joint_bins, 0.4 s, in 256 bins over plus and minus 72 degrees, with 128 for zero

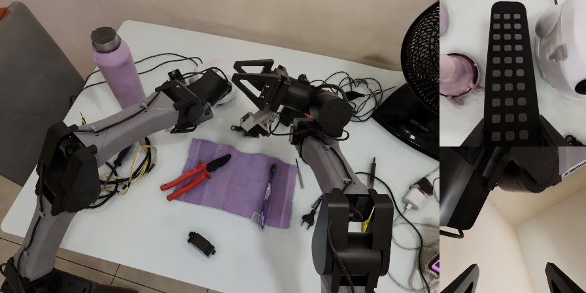R joints 15 134 104 79 -71 -102, 471 -14 327, -4 97 25, -84 -17 51, 73. L joints -28 136 119 -53 -27 -65, 514 125 71, 49 26 -83, 63 -77 13, 53. Camera 83 -87 772, 45 13 -89, 28 -96 0

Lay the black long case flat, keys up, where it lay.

128 128 128 127 128 128 205 128 128 129 128 128 128 36
